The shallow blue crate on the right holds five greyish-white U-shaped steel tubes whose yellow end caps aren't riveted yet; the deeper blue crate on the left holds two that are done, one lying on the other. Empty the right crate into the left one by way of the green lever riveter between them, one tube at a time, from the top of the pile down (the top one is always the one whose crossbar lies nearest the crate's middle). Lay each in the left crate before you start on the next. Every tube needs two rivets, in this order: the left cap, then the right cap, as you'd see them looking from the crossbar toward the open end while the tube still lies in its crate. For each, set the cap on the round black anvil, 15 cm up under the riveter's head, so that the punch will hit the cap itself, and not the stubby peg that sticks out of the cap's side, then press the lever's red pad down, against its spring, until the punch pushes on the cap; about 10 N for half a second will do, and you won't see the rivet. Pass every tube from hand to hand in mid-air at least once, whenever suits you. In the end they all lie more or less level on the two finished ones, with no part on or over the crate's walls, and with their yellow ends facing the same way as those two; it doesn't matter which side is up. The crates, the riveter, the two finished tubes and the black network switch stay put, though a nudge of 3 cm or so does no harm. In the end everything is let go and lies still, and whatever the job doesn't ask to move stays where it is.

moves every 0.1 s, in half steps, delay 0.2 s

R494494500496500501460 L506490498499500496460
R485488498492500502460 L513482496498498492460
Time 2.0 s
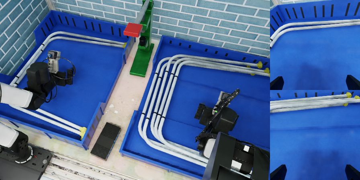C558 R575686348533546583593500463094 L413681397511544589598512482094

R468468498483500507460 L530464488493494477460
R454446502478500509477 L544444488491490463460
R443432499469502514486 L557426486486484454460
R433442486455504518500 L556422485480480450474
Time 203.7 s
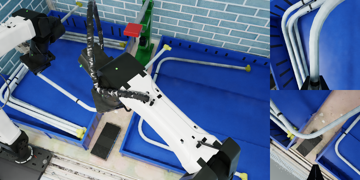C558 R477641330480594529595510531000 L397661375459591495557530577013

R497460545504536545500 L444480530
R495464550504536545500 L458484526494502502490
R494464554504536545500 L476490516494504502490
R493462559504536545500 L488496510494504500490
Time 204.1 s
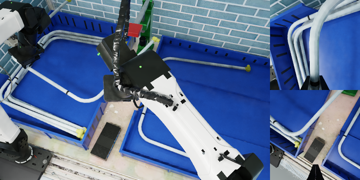C558 R482634335471588539596526512000 L386658380458591493553530579013

R495460563506536546500 L495498506496504499490
R493458565508536546500 L497498505
R492454569509536548500 L498498507
R494452573511536547500 L500498506
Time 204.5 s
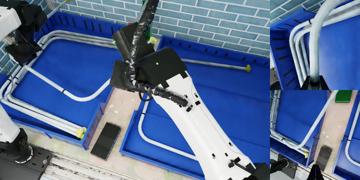C558 R485628341467582547591540495000 L384657381458590493554532578013

R495450577511536549500 L499500504
R494446580513536548500
R494444582515536548500
R493440584517536547500
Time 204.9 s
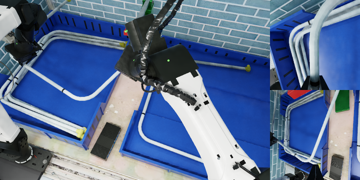C558 R489622350465572560578558476000 L384657382458590493555532577013

R494440588517536547500
R496440594519538546500
R498446599518540543500
R498456601517540541500
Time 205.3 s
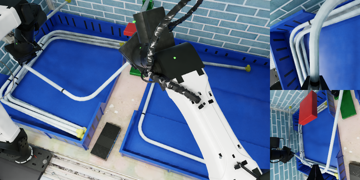C558 R491614358465561571559573466000 L384657381458590492555532577013

R494468582514530531500
R496472575515528527500
R498472572514526525500
R497472570515524522500
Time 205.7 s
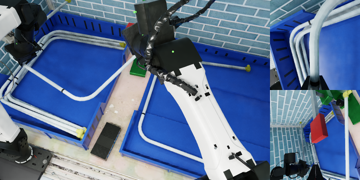C558 R493609367470553579540582460000 L384657381458590492555532577013

R494480569513522521500
R493486563512520517500
R489488560511516515500
R488488556512514513500
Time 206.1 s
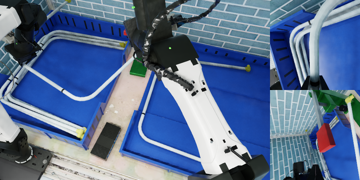C558 R494607372476549584529586458000 L384657381458590492555532577013

R488490548512510511500
R483492547509508510500
R477494547509506510500
R473496548509504510500
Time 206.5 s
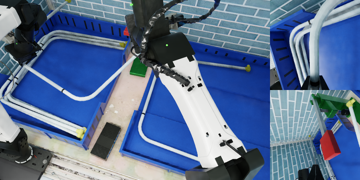C558 R496606376482546587520588457000 L384657381458590492555532577013

R473500542509502508500
R473500536508498506500
R474496531508498506500
R476496531508496506500
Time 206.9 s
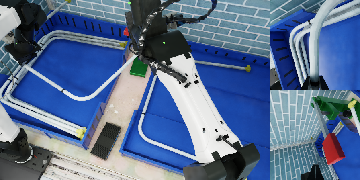C558 R495606379485545588516589457000 L384657381458590492555532577013

R475496529508496504500
R475496529508496504500
R477498526508496504500
R484498516505496503500
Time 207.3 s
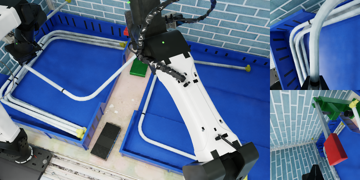C558 R495605380485544589515590458000 L384657381458590492555532577013

R492496507
R496494501
R496498499
hold
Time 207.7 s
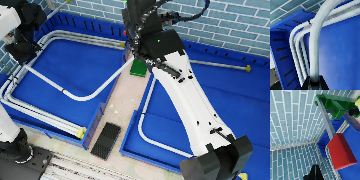C558 R493605383484541590515591461000 L384657381458590492555532577013

hold
hold
hold
hold
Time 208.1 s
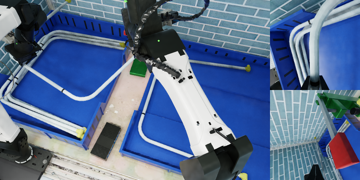C558 R492605383483541590514591461000 L384657381458590492555532577013

L492490502498502501490
L483480505496506501490
L461478515498506501490
L441484519496506501490
L440496517497502503490
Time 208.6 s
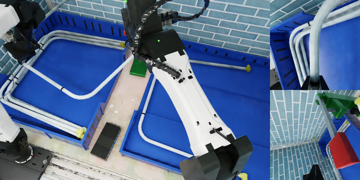C558 R492605383483541590514591461000 L383655383459591493555531578013

L450504516
L473512513499504504490
L485516511
R502530499491500497500 L491518505
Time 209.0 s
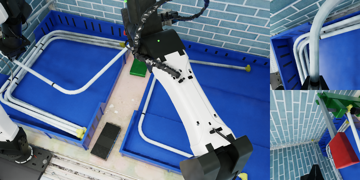C558 R492605383483541590514591461000 L375654385460591492554531579013

R500560500482500495500 L491522499497502503490
R500588500475498493500 L490518495495502504490
R499612503468498493500 L490510495495502504490
R501630502462500491500 L492510496497502505490
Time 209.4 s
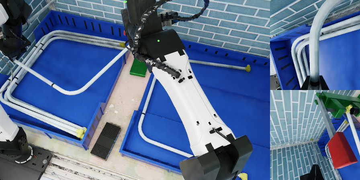C558 R492607383483543589515590460000 L374656386460591493555530578013

R504626501462502491500 L492510496495502504490
R507612496465502494500 L494510495495502504490
R510592493471504494500 L494510495495502504490
R510594491469502495500 L494508495497502503490
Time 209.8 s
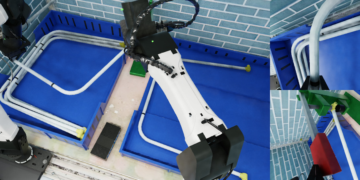C558 R491619383483554583519584450000 L374656386460591493554530578013

R508596491469504495500 L494506495
R510598491468504493500 L496502499
R512596490468504493500
R513590489471504494500
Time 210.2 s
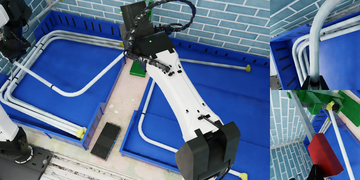C558 R490624383483558580520581446000 L374657385459591492555532577013

R513584489471504494500
R513582489474504496500
R513580489474504496500
R513578489474504496500
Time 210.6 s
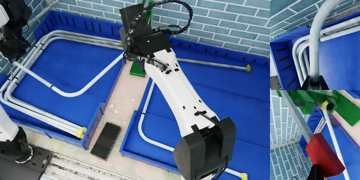C558 R490629383484562576522578441000 L373657385458591492555532577013

R515574489475504495500
R513570489475504495500
R515562489478504496500
R515560489480504496500
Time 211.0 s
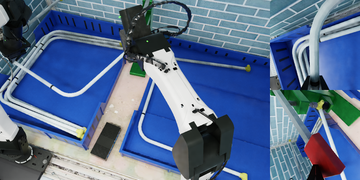C558 R490632383484565574522576439000 L373657385458591492555532577013

R515556489480504496500
R515556487480506496500
R513552488482506495500
R513542489486504496500
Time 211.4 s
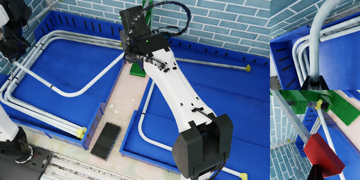C558 R490633383484566574522575438000 L373657385458591492555532577013

R510526493491502497500
R508518493493502498500
R508518493493502498500
R508540498484502495500
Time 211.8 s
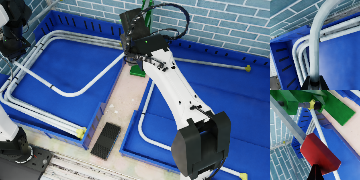C558 R490637382485569570522572434000 L373657385458591492555532577013

R506556500475502493500
R505570503470502491500
R504570501472502492500
R506582494470502491500
R508590491467500489500
R506596492465500488500
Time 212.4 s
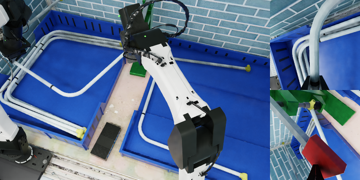C558 R490637384485572568522570432000 L373657385458591492555532577013

R506602492463500489500
R507608489463500489500
R508614487460500487500
R508618485460500487500
